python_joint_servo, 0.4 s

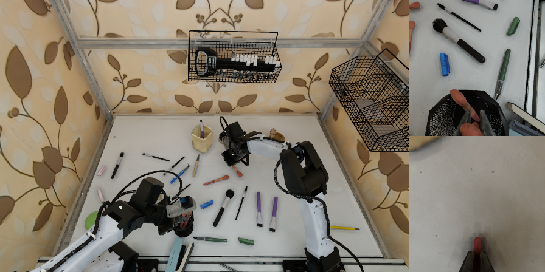R joints 29 128 94 -34 -2 -2, 441 -57 17, 30 21 -93, 53 -85 -2, 8. L joints -31 46 27 -35 30 36, 140 123 109, 17 -68 -71, -97 -23 -1, 11. Camera -141 44 857, 66 1 -75, 1 -100 -1
right.servo_j([0.498, 2.231, 1.633, -0.597, -0.028, -0.042])
right.gripper.move(0.008)
left.servo_j([-0.544, 0.795, 0.465, -0.618, 0.521, 0.624])
left.gripper.move(0.011)

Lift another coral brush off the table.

right.servo_j([0.455, 2.142, 1.752, -0.911, -0.394, 0.357])
right.gripper.move(0.000)
left.servo_j([-0.546, 0.794, 0.439, -0.589, 0.488, 0.632])
left.gripper.move(0.028)
